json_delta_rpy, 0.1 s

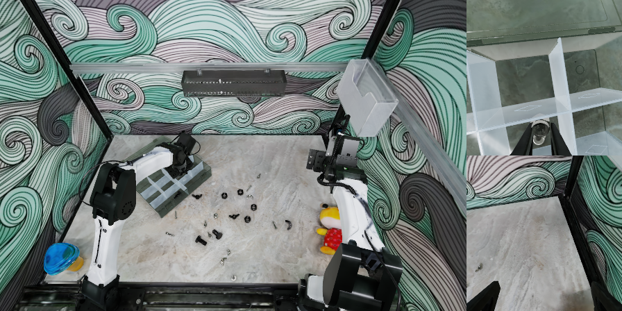R 400 -400 245, 76 -15 -64, -20 -98 0, 92. L 492 164 49, 39 19 -90, 64 -76 12, 17. Camera -109 -85 866, 64 1 -76, 1 -100 -1

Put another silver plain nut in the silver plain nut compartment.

{"left": {"position": {"x": -0.5, "y": 0.1, "z": -0.2}, "grip": 0.00}}
